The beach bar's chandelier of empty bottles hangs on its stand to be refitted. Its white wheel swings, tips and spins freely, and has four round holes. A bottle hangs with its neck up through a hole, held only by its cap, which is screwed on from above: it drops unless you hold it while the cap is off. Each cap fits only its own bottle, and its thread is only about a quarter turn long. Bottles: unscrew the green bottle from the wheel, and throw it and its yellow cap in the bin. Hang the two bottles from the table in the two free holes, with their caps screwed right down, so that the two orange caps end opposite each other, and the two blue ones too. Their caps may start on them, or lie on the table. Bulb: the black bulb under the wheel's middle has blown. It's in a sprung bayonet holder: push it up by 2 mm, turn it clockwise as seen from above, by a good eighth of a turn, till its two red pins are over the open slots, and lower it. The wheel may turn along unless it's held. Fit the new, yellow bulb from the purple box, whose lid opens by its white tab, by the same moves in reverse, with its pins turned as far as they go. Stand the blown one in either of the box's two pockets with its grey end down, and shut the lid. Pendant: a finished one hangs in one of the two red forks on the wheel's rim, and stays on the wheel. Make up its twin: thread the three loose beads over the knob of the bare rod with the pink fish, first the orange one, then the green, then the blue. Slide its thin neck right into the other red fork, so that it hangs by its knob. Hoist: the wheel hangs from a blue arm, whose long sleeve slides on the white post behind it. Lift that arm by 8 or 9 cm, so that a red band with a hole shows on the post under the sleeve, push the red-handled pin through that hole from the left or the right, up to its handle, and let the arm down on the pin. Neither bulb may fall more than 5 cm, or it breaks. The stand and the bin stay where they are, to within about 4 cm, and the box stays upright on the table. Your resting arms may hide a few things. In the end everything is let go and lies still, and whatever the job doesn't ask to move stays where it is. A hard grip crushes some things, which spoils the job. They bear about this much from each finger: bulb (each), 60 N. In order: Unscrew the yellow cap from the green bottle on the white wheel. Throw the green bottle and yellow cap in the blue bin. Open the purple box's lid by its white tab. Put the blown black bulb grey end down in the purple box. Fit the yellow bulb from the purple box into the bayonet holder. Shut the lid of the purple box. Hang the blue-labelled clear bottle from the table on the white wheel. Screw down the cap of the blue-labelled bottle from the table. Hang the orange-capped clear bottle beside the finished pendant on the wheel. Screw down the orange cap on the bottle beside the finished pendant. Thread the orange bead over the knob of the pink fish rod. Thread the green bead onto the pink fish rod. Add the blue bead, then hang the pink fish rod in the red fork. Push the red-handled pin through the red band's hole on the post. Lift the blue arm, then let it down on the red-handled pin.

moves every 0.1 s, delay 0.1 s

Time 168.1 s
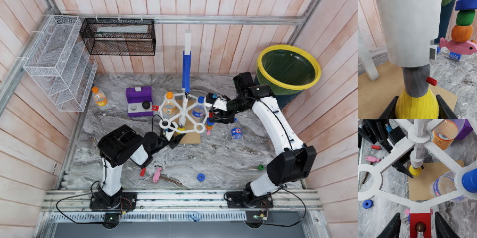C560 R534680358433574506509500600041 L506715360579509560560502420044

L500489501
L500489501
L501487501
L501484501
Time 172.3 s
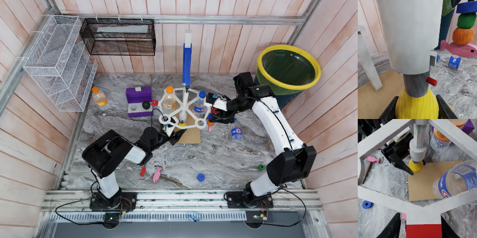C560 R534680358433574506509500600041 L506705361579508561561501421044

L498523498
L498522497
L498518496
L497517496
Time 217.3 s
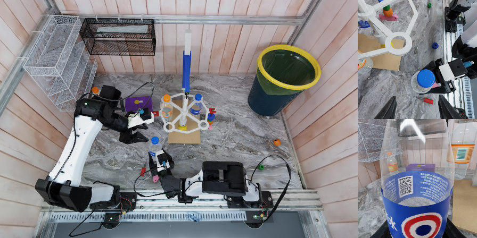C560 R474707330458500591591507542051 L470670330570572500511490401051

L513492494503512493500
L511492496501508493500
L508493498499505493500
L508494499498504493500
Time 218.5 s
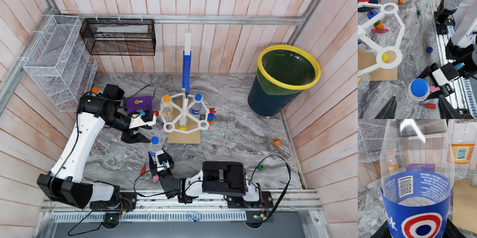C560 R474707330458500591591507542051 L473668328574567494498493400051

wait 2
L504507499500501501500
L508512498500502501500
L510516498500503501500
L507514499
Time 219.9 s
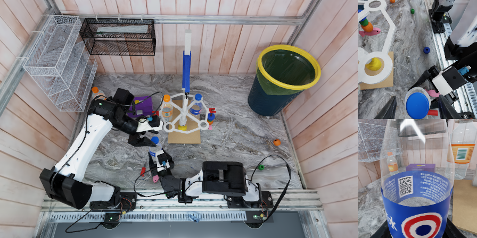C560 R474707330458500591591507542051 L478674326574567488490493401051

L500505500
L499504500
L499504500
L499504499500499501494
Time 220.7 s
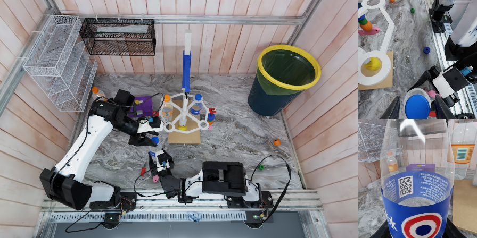C560 R474707330458500591591507542051 L479676326574567488491493401038

L499501501501500501488
L499502501500500501488
L499502501500500501488
L499502501500500501494
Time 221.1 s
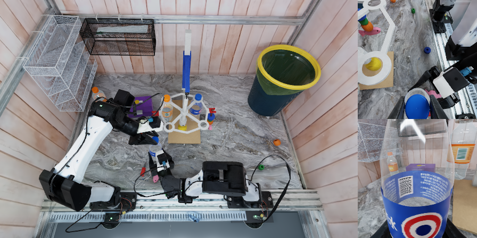C560 R474707330458500591591507542051 L479675326574567489491493401029

L499502501500500501494
L499502501500500501494
L499502501500500501504
L499501500
L499501500
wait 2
L500501501500495501500
L500501501500490501500
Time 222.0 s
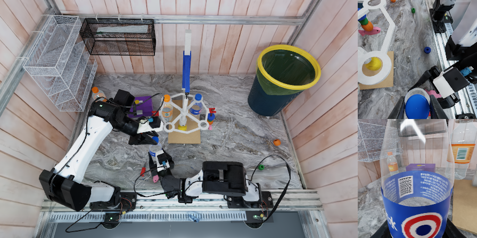C560 R474707330458501591591507542051 L479675326574567489491493401029

L500501502501483501500
L500500503501478501500
L500500504500474502500
R502499501 L501500506499472501500
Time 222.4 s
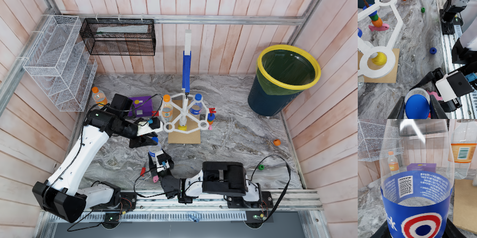C560 R474707329457501590590507543051 L479676326573568502506496400029

R502499502 L501500507499471501500
R502500502 L500500508499470500500
R502500502 L500499508498469500500
R502500502 L499500508498468500500
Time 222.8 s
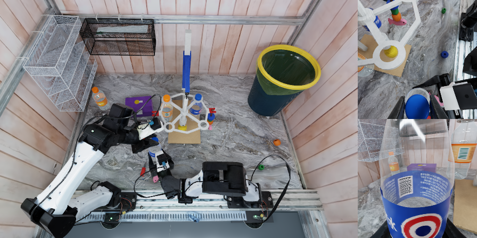C560 R474707329457501590590507543051 L479676327569569522531500405029

R502500502 L499500508498468499500
R501501501 L498500508498468499500
L497500508498468498500
L497500507499468498500
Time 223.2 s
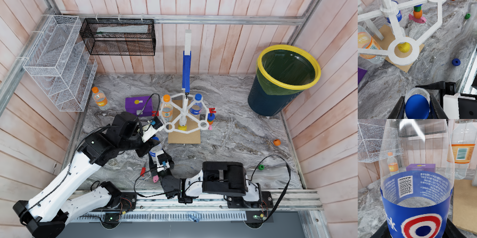C560 R474707330458500591591508542051 L480675328558570541556502417029

L496500507500468498500
L496499506500467498500
L495499506500467497500
L495497506500467497500
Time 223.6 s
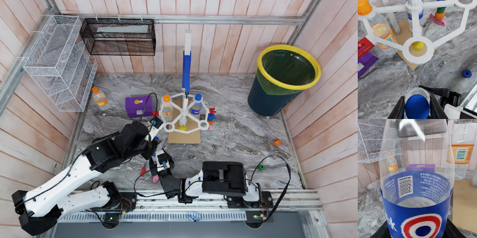C560 R474707330458500591591507542051 L480675328543570557577505436029

L494496505500468497500
L494496504500468498500
L493496503501468498500
R499501498 L493496503501468498500
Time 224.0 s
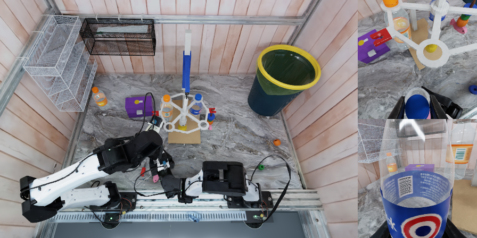C560 R474707330459500591591508541051 L480675330525569568592506460029

R499501498 L492496502501468498500
R499501498 L491497502502469498500
R499501498 L491498501502469498500
R499500498 L490499500502469499500
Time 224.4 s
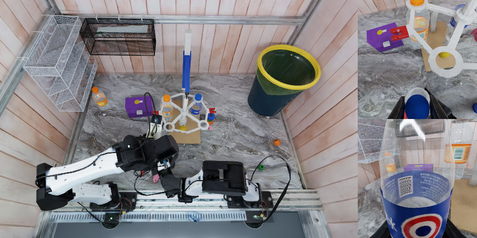C560 R475707331460500592591508540051 L480675331504568573599508488029

R499499498 L490499499501471499500
R499499498 L490499499502472500500
R498499498 L491493499502482499500
R498499498 L492487499502492500500
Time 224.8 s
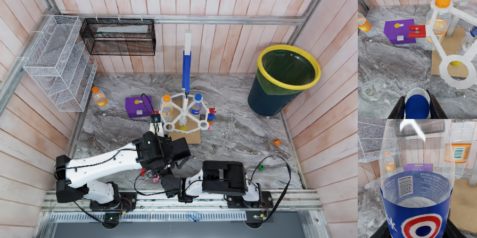C560 R475707331460501592591507540051 L479674332484567572599508514029

R498498498 L493487499501497500500
R499499499 L495488500
L496491501
L496493501
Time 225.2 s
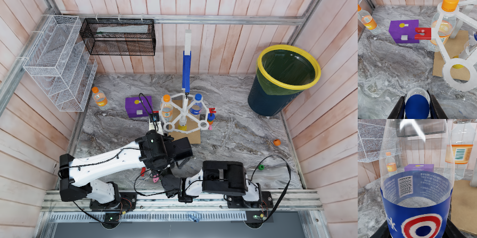C560 R475707331459500591591506541051 L479673331482567572598508518029

L497493501
L497493501
L497495501
L498497501
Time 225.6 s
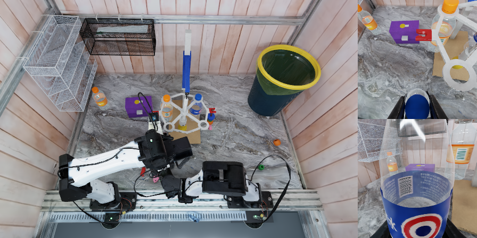C560 R474707330458500591591506542051 L478672331482567572598507518029

R501500502 L499498501
R501500502 L499498501
R501500502
hold
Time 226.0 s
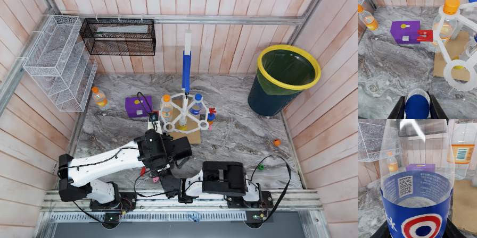C560 R474707330458500591591507542051 L478671331481567572598507518029

hold
R508502508 L509490505502503500500
R515503515 L517480509503506499500
R522505521 L527478514503507499500
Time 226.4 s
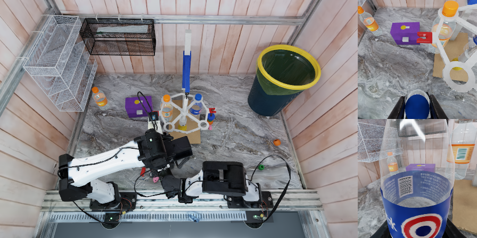C560 R475707330458500591590507542051 L479670332482566573598506518029

R524505523 L528483515502507501500
R517503516 L523491513501505502500
R513502512 L520496512500503502500
R512502510 L518497511
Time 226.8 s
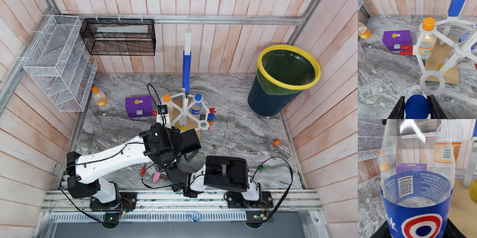C560 R481709337460501592591506540051 L487664335486565575599506513029

R513502511 L517497511
R512502510 L514498510
R509501507 L510499507
R508500505 L506499505
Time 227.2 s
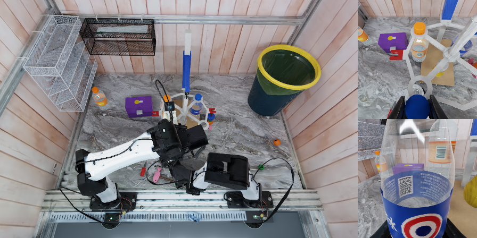C560 R484709340459501591591507540051 L492663338487564575599506513029

R508499506 L503500503
R509498507 L501501502
R508496505 L501501502
R506495503 L501501502
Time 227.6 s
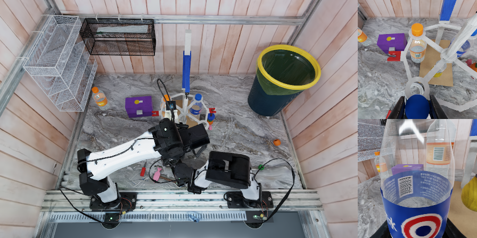C560 R486708342459501591591507541051 L493663339487564575599506512029

R504497501 L501501502
R504500501 L502501501
R504504501 L502501501
R504506501 L503501500
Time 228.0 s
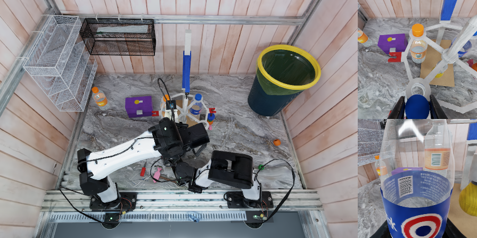C560 R486706342459499591591509541051 L492663339486564575599507512029

R504506501 L502501500
R504506501
R504505501
R503503501
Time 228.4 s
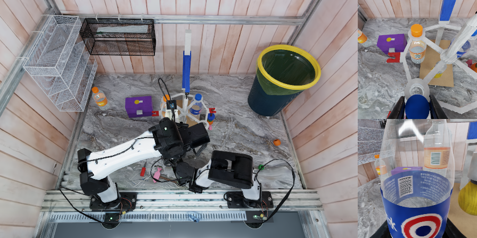C560 R487707342459500591591508541051 L493663339487564575599507512029

R501502501
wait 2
R499500501 L499501503500499500500
R499500502 L498502507500497500500
R499500502 L497502511500496500500
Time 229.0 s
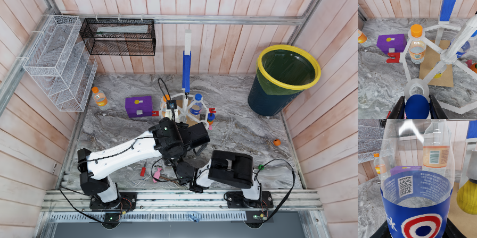C560 R487707343458501591591508541051 L493663340487564575599506512029

L497502512500495500500
L499501510500496500500
L499501508500496499500
L499502505500496499500
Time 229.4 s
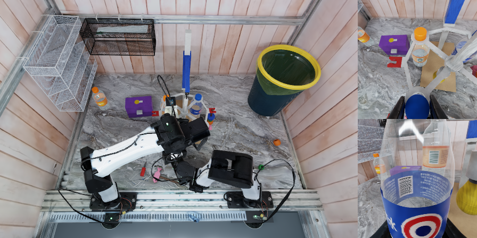C560 R487707343459501591591508541051 L492664343483564575598507517029

L499504503500496499500
R499497500 L499504500500497499500
R499494500 L499504499500496499500
R499491501 L498503499500497499500
